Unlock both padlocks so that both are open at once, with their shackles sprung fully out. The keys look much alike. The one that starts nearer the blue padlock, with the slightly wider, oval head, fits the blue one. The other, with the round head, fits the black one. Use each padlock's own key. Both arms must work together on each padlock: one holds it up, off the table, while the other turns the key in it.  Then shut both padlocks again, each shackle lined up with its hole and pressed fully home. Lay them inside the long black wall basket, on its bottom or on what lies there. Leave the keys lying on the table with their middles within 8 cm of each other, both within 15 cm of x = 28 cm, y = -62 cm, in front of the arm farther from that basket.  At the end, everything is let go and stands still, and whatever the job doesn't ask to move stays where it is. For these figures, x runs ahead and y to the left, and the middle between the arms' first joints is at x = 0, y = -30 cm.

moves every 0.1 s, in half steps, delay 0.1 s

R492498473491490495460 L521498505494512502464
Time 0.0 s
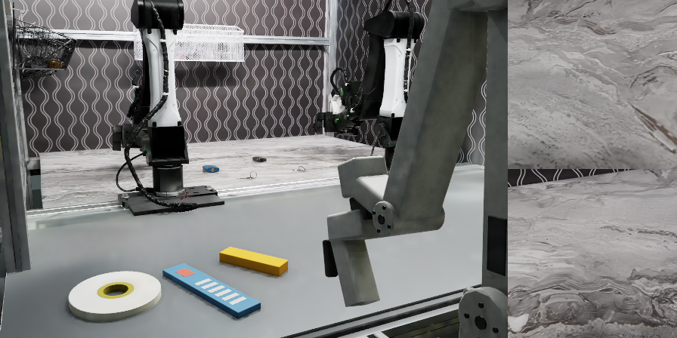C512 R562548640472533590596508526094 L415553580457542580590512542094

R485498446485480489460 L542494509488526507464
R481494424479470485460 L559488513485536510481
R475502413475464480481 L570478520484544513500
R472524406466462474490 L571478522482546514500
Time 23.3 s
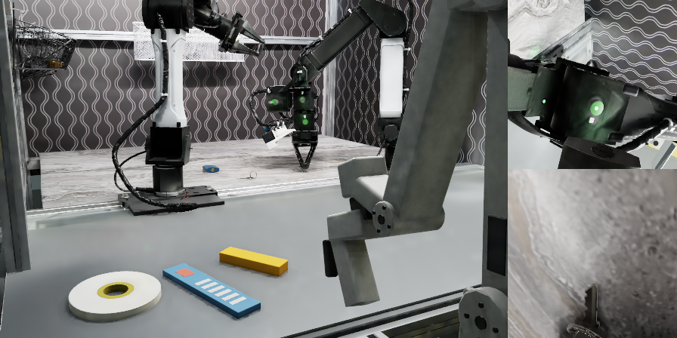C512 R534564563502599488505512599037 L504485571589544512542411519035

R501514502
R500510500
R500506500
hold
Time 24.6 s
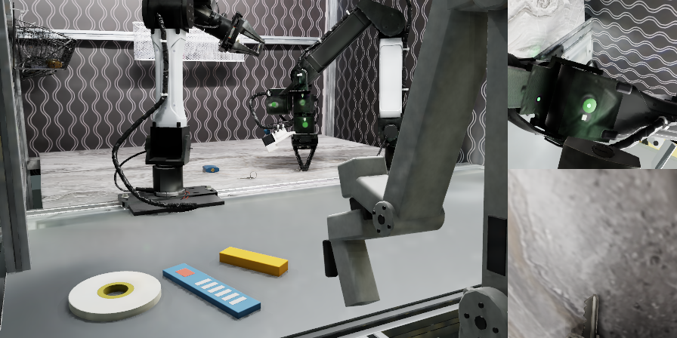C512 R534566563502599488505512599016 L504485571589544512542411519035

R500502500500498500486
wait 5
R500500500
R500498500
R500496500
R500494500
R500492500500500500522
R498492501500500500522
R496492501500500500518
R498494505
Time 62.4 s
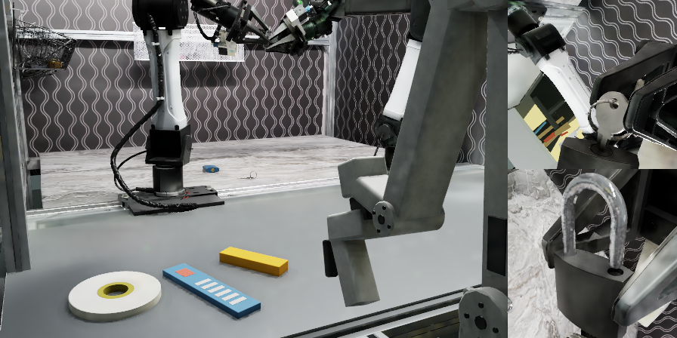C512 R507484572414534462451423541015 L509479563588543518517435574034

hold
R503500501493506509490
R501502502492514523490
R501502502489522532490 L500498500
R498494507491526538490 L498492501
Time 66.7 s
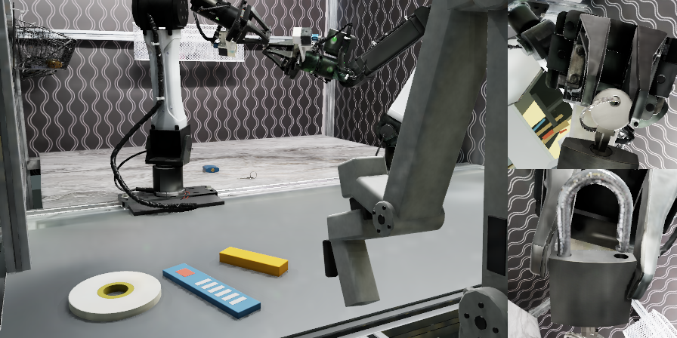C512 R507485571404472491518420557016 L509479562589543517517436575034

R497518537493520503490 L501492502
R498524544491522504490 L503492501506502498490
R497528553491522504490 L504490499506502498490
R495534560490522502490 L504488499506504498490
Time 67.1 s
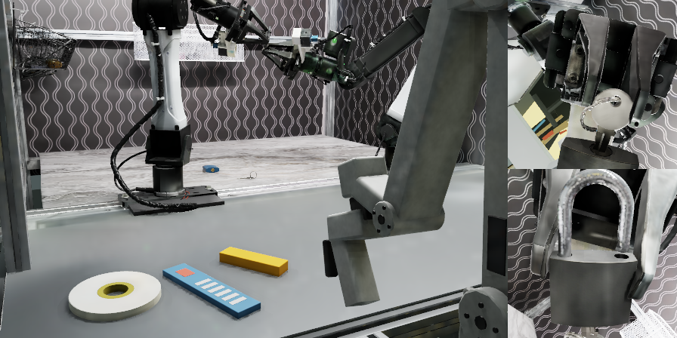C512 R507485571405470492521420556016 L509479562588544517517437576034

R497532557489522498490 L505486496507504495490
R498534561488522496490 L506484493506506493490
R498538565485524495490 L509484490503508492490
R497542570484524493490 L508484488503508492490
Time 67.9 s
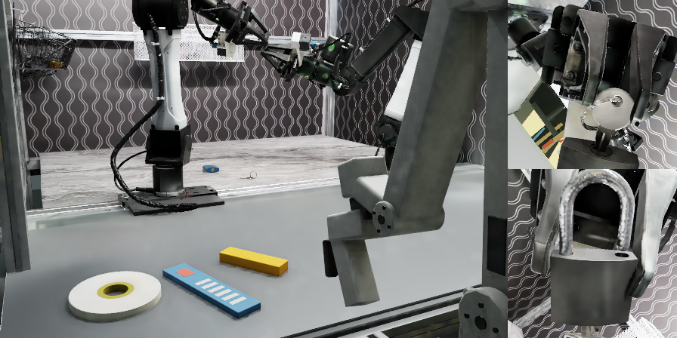C512 R506486574407465489524419554016 L508480564587545520516435575034

R496550579480528488490 L509478479501510491490
R496550579479528489490 L508476477501510491490
R497546574479530489490 L509474475503510490490
R497546574478530487490 L509472473502510489490
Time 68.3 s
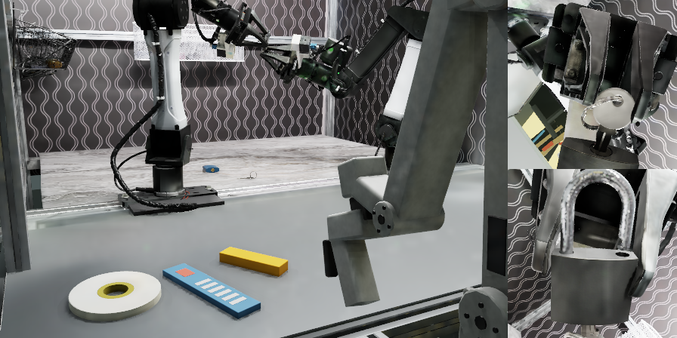C512 R506486574408464487524419554016 L508481565586546520517436575034

R497544574478530487490 L509472473502510489490
R496546572478530487490 L509472473502510489490
R496546572478530487490 L509472473500510489490
R496546572478530487490 L509472473500510489490
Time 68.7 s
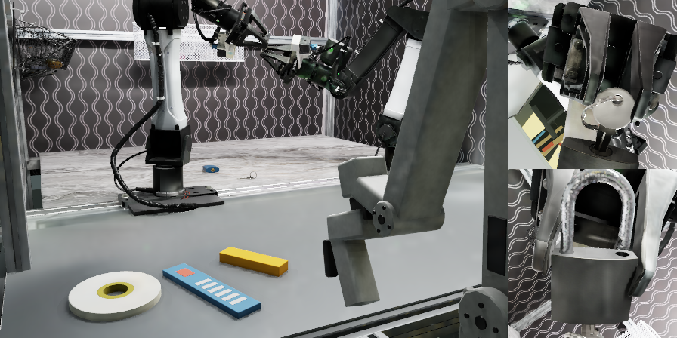C512 R506486575408463487525419553015 L508481565587546520517435574034

R496546572477530485490 L508472471500510489490
R496546572477530485490 L508472471500510489490
R498538561476530488490 L507474474500510489490
R500532549477530490490 L507476474500510489490
R501524540477530492490 L508476476501510491490
R503518531478530494490 L506478478501508491490
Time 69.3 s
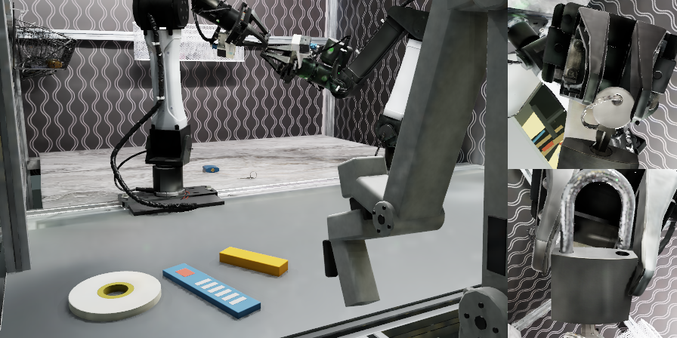C512 R506486574407464488524419554016 L509481565587546520517435575034

R502512523481530497490 L505480481502508493490
R505506517485530500490 L504482483502506493490
R504500511486526501490 L503486490502504495490
R505496507488524503490 L503490497503504497490
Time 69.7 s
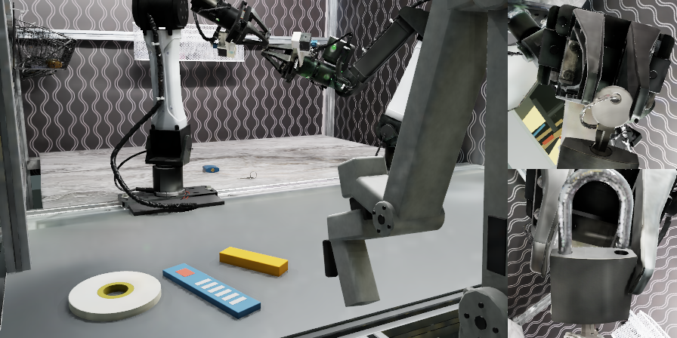C512 R507486572407464494527422556016 L509479563588544518517436575034

R504504520490522502490 L503492501
R502514532490522502490 L504494505
R499518541490522502490 L505494507506502498490
R499524546491524504490 L504492505506504498490
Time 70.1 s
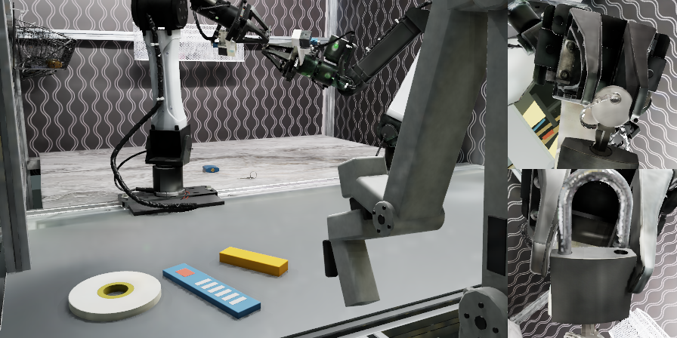C512 R507485571407463496529423556015 L509479561589543517516436575034

R498530555488524503490 L505490502505504496490
R497534563487524501490 L507488502505504496490
R497534559486522497490 L508488499505506496490
R498538565485522495490 L509486496504508494490
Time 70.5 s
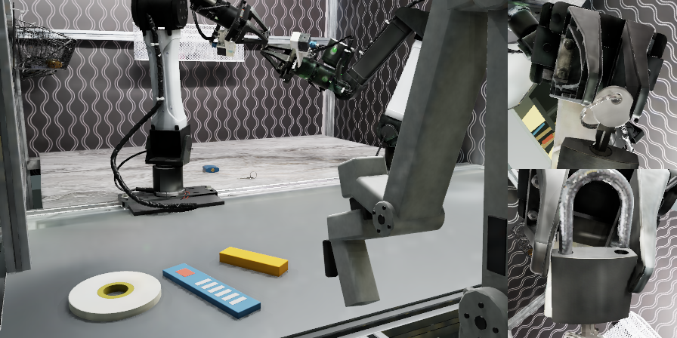C512 R506485572409459496532423555015 L508479562588544519516436575034

R497542570484524493490 L510484494503508492490
R498544572484524493490 L511482489503508492490
R499540569482524492490 L509478486503510492490
R497542570482526492490 L511476483503510490490
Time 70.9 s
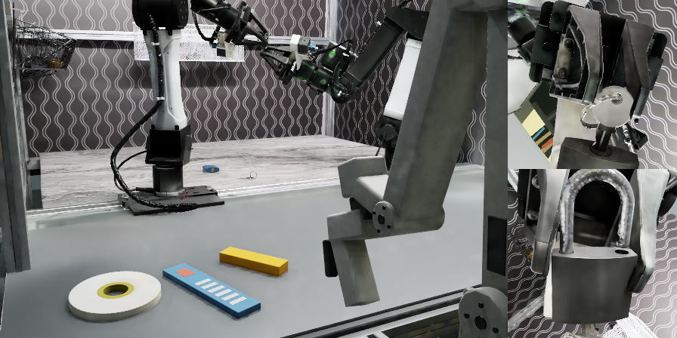C512 R506486573410457495533423555015 L508480564587545520516436575034

R497544574481526490490 L510474481503510490490
R496546579479528491490 L511474479503510490490
R495548581479528489490 L511472479505510490490
R495548581479530489490 L510470477504512488490
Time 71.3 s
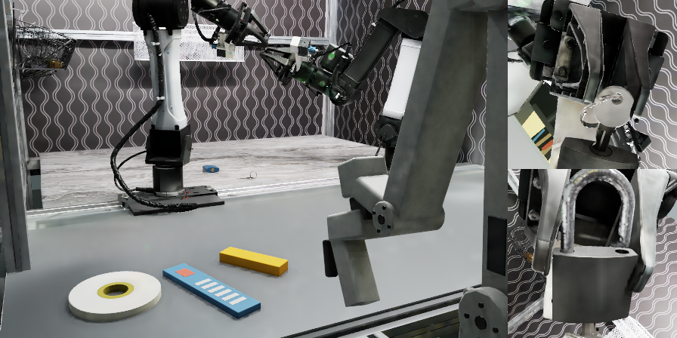C512 R506487574410456493534423554015 L508481564587546520517436575034

R495548579478530487490 L511470474502512489490
R496548579475530486490 L511470474502512489490
R496548579475530486490 L511470472502512489490
R496548577475530486490 L511470472502512489490
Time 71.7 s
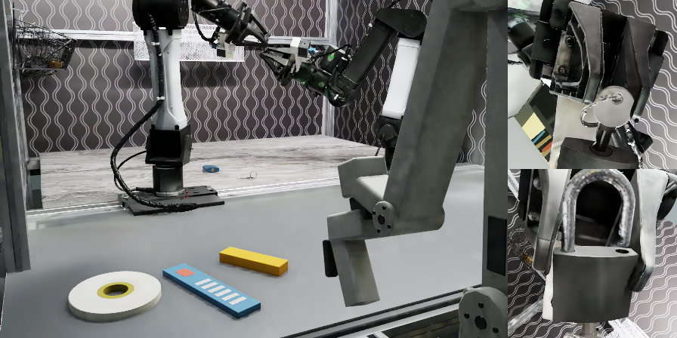C512 R506487574411455492534423554015 L508481565586546520517436575034

R496548577475530486490 L511470472502512489490
R496548579474532484490 L511470472502512489490
R496548579474532484490 L511470472502512489490
R494548578474532484490 L511470472502512489490
R496540566477526475490 L509472475502512489490
R498532556480520465490 L510472477502510489490
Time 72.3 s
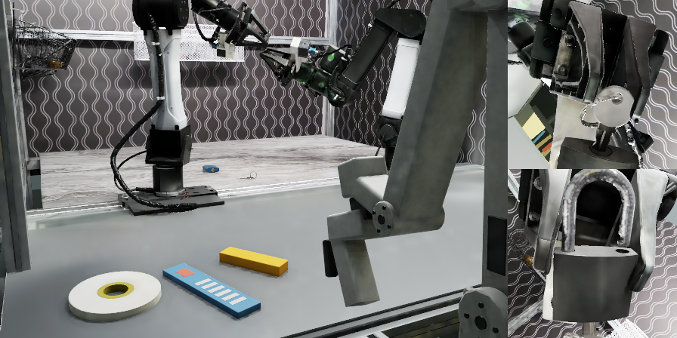C512 R506487574411455492534423554015 L508481565586546520517436575034

R500526545483514457490 L508474477502510489490
R499522535487510456490 L505478481501508491490
R495518526491506454490 L502484484500506494490
R496514517493502455490 L499488487
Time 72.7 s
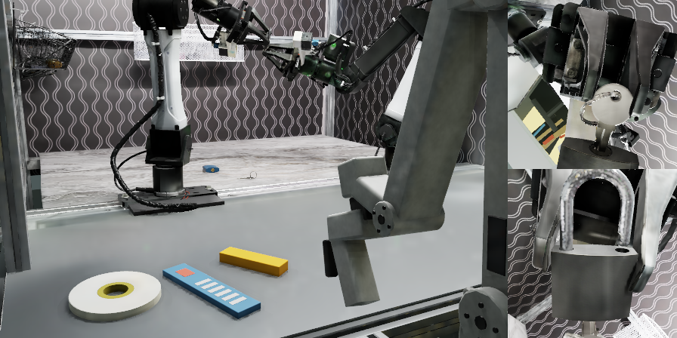C512 R507485574406469489520419554015 L509479564588543519517435574034

R496508506494498457490 L499492492499502498490
R497504499497494458490 L499496496
R497512508495500470490 L499498498
R495518519495506483490 L500498500
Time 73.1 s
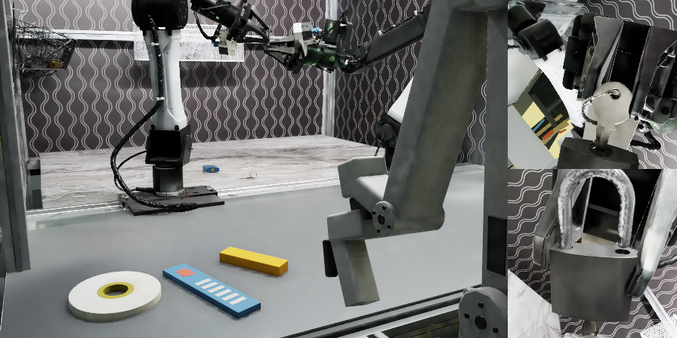C512 R507484572402487483501416554015 L509478562589542518516435574034

R495524530493512492490 L500500500500502500490
R494526534494514496490 L503496501
R493532548492516497490 L503494501
R491538559492520497490 L504492499504504499490
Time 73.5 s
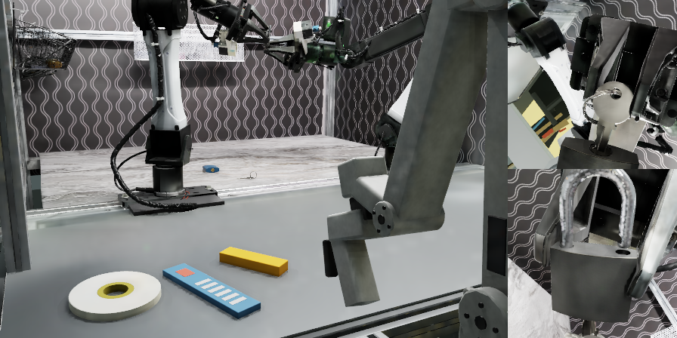C512 R507485572403490480497416554015 L509478562589542517516436575034

R491542566490522497490 L504490499506504498490
R491546570488524496490 L507488495505506496490
R492546574486526492490 L508486493504506494490
R495546569484528491490 L506486489502508495490
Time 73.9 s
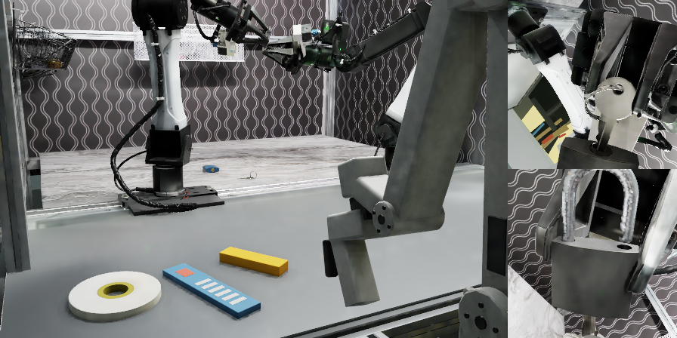C512 R506486574403488477499414552015 L509479563588544519516436575034

R495544564484526491490 L506484489502508495490
R497530542488518496490 L504486494505504496490
R497524537490516497490 L502486499507504497490
R497522537491514499490 L503486501510502498490
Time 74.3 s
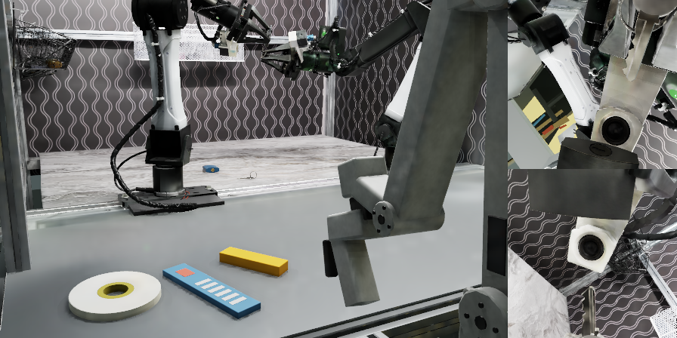C512 R506490580402491484499416555015 L510478561589542515517437576034

R499520535491514499490 L501486502510502498490
R498518529491512499490 L501488502510502498490
R502514521492510501490 L501488504510502498490
R503510518492510501490 L500488504510502498490
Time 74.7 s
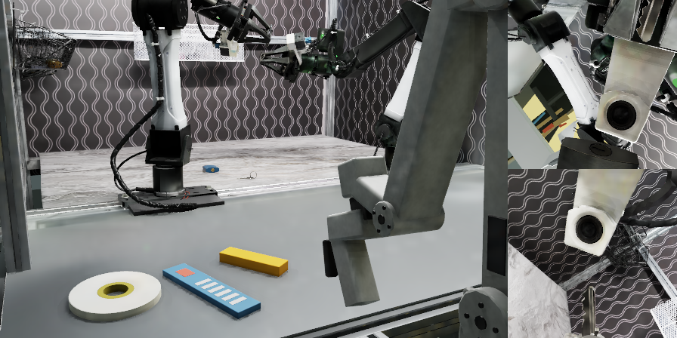C512 R505491583401491486500417555016 L510478560590542515517438576034

R503512518491510499490 L500488504511502500490
R501512519493510498490 L500488504511502500490
R500512517493510498490 L500488504511500500490
R501512519493510498490 L500488504511500500490
R500512517493510498490 L500488504511502500490
R500512517493510498490 L500488504511500500490
R501512519493510498490 L500488504511500500490
R501514519493510498490 L500488504511500500490
R500512517493510498490 L500488504511500500490
R500512517493510498490 L500488504511500500490
R502512516493510498490 L500488506511500500490
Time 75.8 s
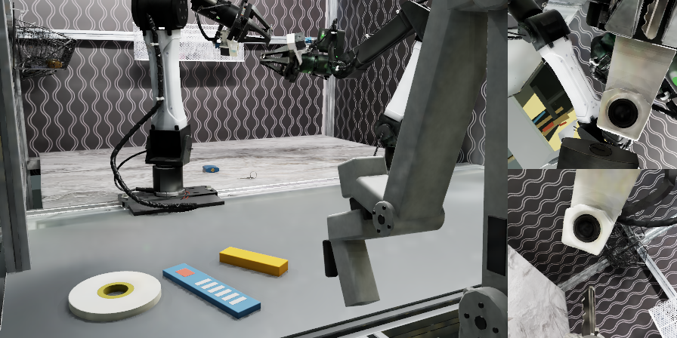C512 R505491583401490486500417555016 L510478560590541514517438576034

R501512519493510498490 L498490507511500500490
R500512517493510498490 L498492507509500501490
R500512517493510498490 L500494506509500501490
R502512516493510498490 L498494507509500501490
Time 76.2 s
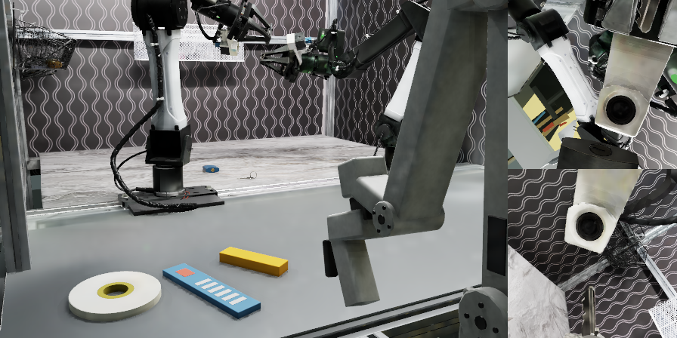C512 R505491583401490486500417555016 L510477560590541515516437576034

R501512519493510498490 L498494507507500502490
R500512517493510498490 L498494507506500500490
R500512517493510498490 L498494507506500500490
R500512517493510498490 L498496507506500500490
R500512517493510498490 L498496507506500500490
R500512517493510498490 L498496507506500500490
R502512516493510498490 L500496504506500500490
R501510514493508498490 L500496504506500500490
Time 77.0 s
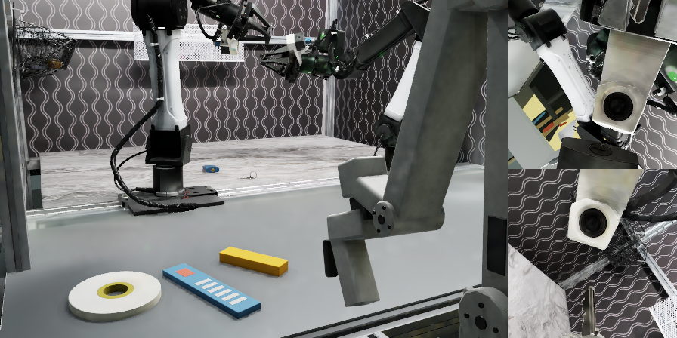C512 R505492583401491487501417556016 L510477560590541515516436575034

R500504511496506500490 L500498504
R501502508 L500500504
R500502506 L500500504
R500502506 L500502504
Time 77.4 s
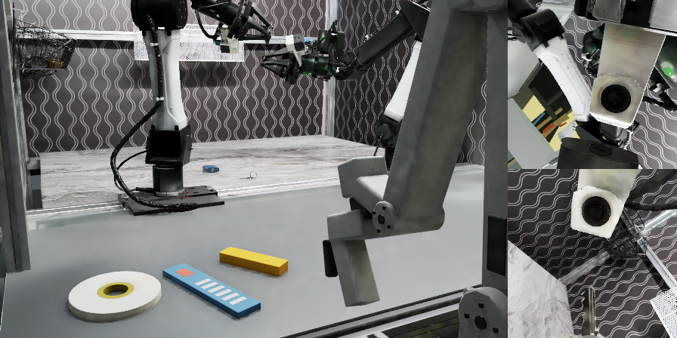C512 R505493584401491489501418558016 L510476560590540516516435574034

R500502506 L499502503
R513510523499506513490 L498530516500498515490
R525518537499510526490 L496558529498494529490
R524514534501510523490 L496558529498494529490
R528500517506506515490 L493580537492492535490
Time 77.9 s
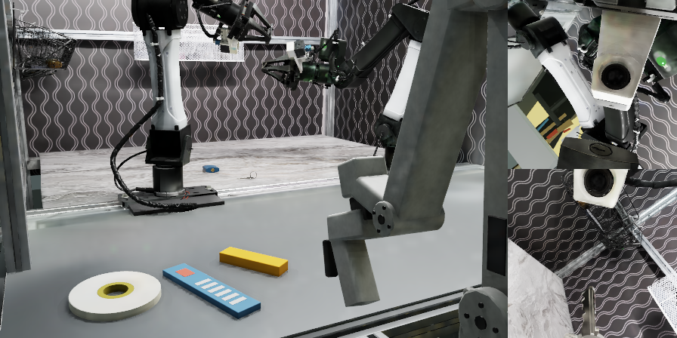C512 R507499589401489495506421560016 L510478561588544517519435573034

R535484508512502508490 L491592542491490542490
R529492502508500503490 L490578536492492535490
R532514498505500485490 L489586537494492539490
R531530492502498471490 L485592538493490543490
